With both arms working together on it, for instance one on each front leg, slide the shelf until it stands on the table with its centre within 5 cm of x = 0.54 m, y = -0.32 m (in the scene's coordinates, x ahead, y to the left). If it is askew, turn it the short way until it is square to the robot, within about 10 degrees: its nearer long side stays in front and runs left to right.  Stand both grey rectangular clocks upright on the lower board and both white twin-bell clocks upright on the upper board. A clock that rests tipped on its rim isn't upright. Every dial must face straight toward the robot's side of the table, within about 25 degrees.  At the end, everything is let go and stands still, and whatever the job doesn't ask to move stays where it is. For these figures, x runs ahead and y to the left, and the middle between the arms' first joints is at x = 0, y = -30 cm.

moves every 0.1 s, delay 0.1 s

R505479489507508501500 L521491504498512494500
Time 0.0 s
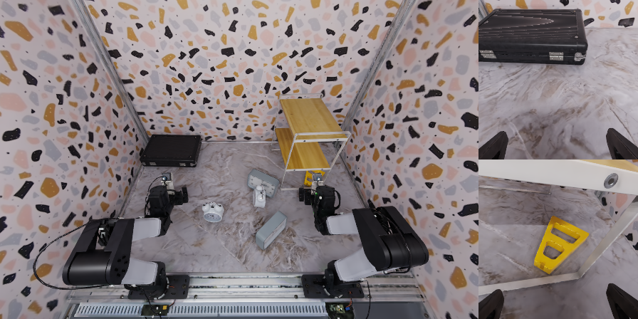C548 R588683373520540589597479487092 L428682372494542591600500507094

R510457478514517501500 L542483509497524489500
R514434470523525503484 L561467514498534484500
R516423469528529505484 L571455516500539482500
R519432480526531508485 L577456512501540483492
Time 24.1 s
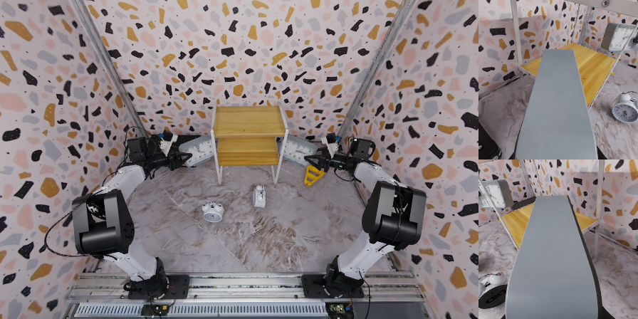C548 R573646389417523550554515583041 L449643388580523556560484421042

R501495502 L501492498
R501496502 L500494499
R501497502 L500496499
R501499501
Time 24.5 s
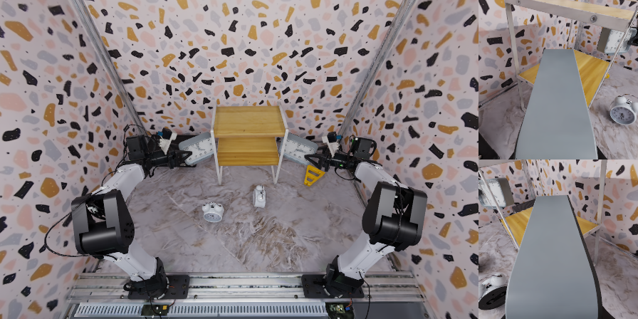C548 R573644389416522550553513583041 L450640388581521554558486420042

hold
hold
hold
hold
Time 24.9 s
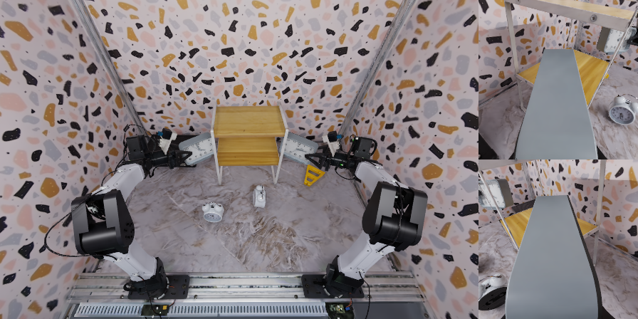C548 R573644389416522550554513583041 L450641388581521554557485420042

hold
hold
hold
hold
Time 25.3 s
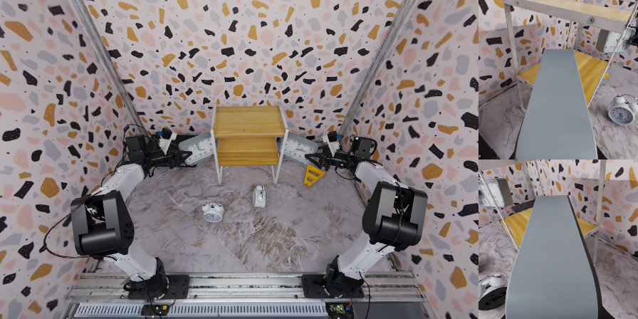C548 R573644389416522550554513583041 L450640387581521554557485419042

hold
R482501516499492501490
R464500532498484501490
R449502540498479501490
R438512533495476501490
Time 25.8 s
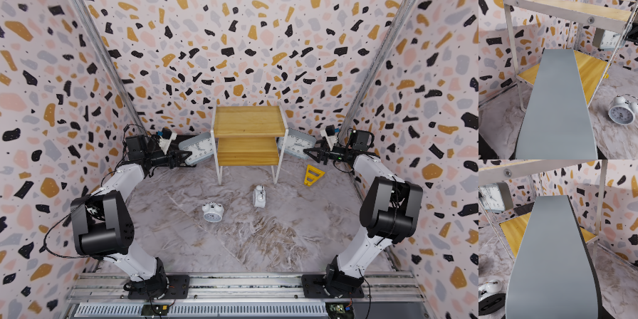C548 R569640397413521545548510587041 L450640387581521554557485419042

R441519518493478502490
R448519512493480502490
R455523505493483502490
R458525502494484502490
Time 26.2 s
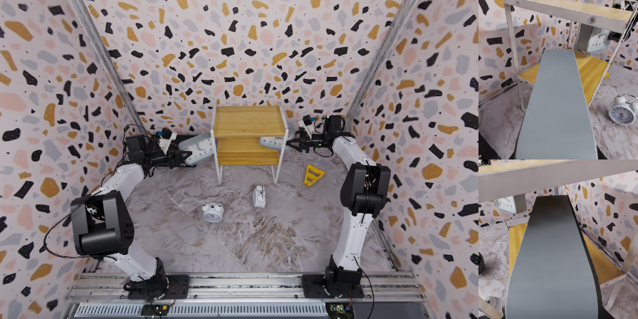C548 R549641407405522523526509596041 L450640388581521555558486420042

R467528499494488501490
R475527498495490501490
R485523496495494502490
R491517496496496502490
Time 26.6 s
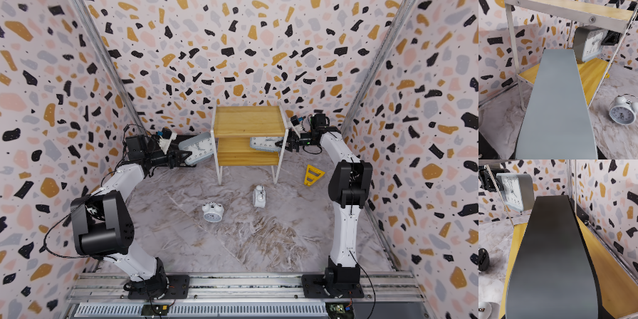C548 R542646409404523514517510598041 L450640388581521555558486420042

R494514495496497502490
R494513496496497502490
R494513496496497502490
R494513496495497502490
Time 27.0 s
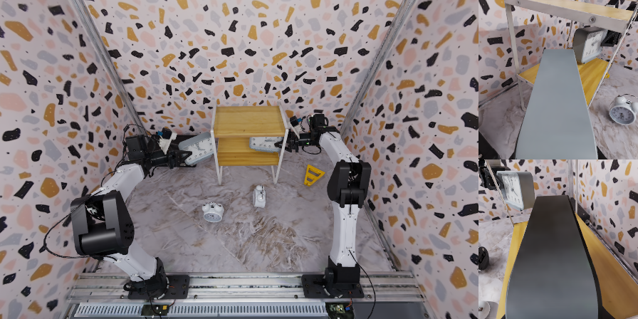C548 R542646409404523514517509598041 L450640388581521555558486420042

R494513496495498502490
R495512497496498502490
R497507498497499501490
R499502501
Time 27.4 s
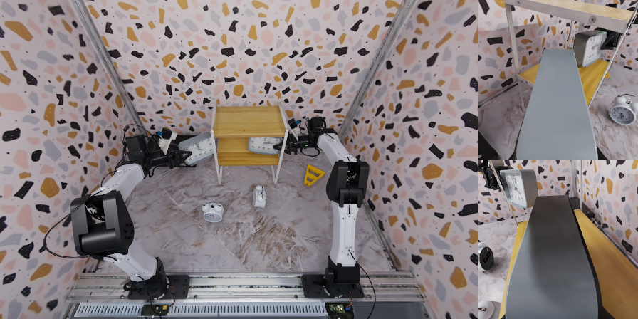C548 R540648407403522511514513598041 L450640388581521555558486420042

R500502501
R500502502
R501502502
R501502502
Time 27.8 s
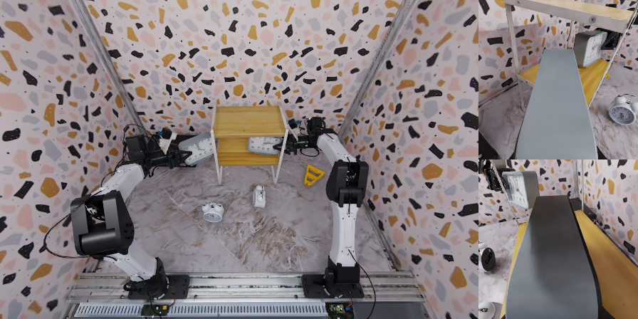C548 R540648407403521510513513598041 L450640388581521555558486420042

R501502502
R500502501
R500502501
R501502501
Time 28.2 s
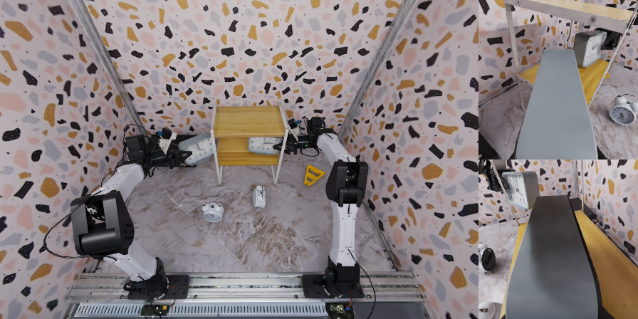C548 R540648407403521510513514598041 L450640388581521555558486420042

R500502501
R501505501
R502508502501502499490
R503507502 L517501517500508499490
R503505501 L533503535499517499490
R503505501500502497528 L548507543498523499490
R504505501500502496528 L555517536494525498490
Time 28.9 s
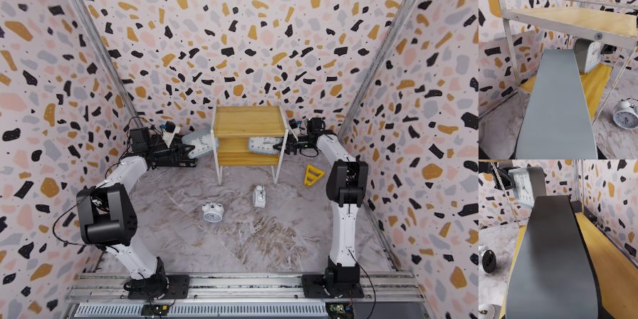C548 R540648407402518510513514598042 L457636399586520547549491413042

R503505501500502496526 L553521519491524498490
R503504500500502497500 L550517510492523498490
R514502496499501498500 L544519503493520498490
R525501492 L540523498493518497490
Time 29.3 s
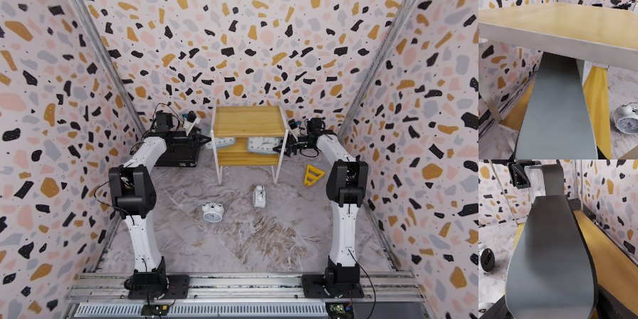C548 R540649407403520510513514598068 L473638408594522528530492405042

R529499492 L531527495492515497490
R532501492 L523527496493512497490
R530504492499502499500 L512525495494507497490
R526505491500502498500 L504522494494504497490
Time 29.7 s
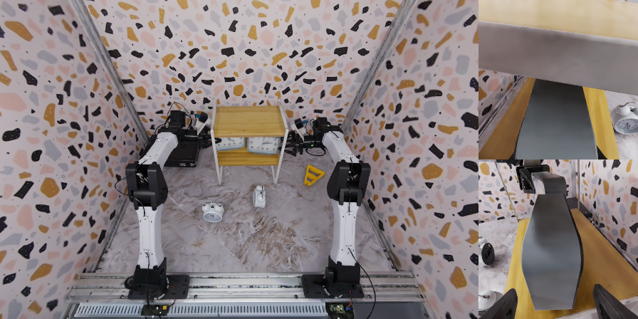C548 R549648407403522512515511598068 L481643410596523518521491403042

R527508484503505496500 L501516493494503497490
R531510477506509493500 L501510493495503497490
R531510466507512491500 L501507494496503497528
R529495464513513490500 L501507494495503497528
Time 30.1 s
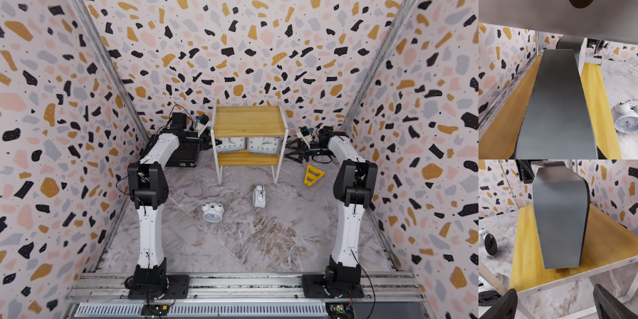C548 R555656400404525515520516597068 L480645409596523518520490403042

R520490464515514490505 L501507494495503497525
R514496463513516490505 L501509494495502498500
R506505460510519491507 L485508490495502498500
R502508460509521492505 L469508485494503499500
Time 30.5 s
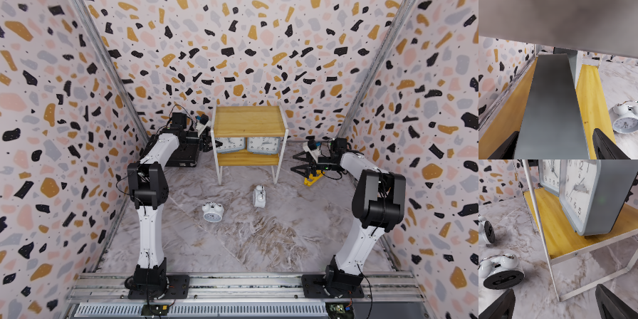C548 R559659381410532530534507594074 L481644408597521516518490402068

R497508461510525494507 L461505486494500500500
R492506462510528495505 L459504490495497500500
R485507462511532498508 L466509485494492501500
R483506464512536500506 L472504478496487502500
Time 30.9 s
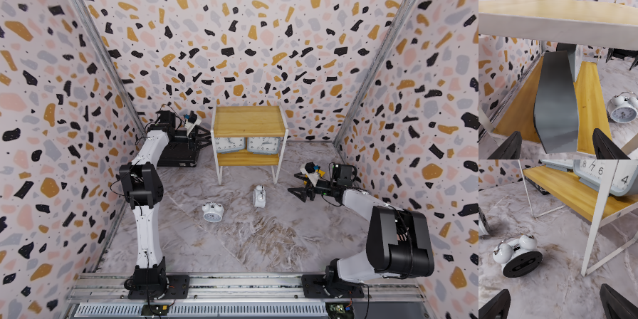C548 R555666363420537547551503586082 L468642407596521520521493403068

R484504472512539503505 L477486465499484503500
R487501480512540506500 L480467461506481504500
R491495494512539508500 L490458449508478503500
R495494502511539509500 L495461440506474501500
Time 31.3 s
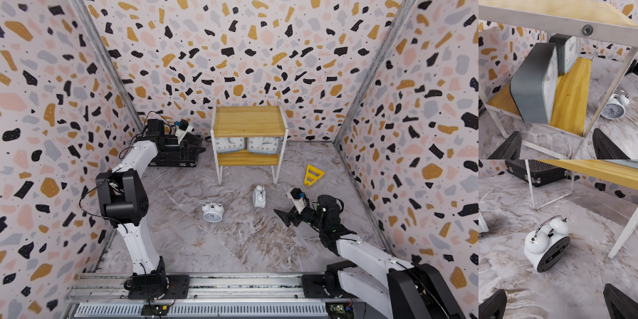C548 R541676344435536567571497571087 L462636390591523534536493407068

R499490509510539511500 L502468440503474499500
R500488510511540513500 L504471447503474497500
R501489509512541515500 L506483467500480498500
R501488506513542518500 L504497482497485498500
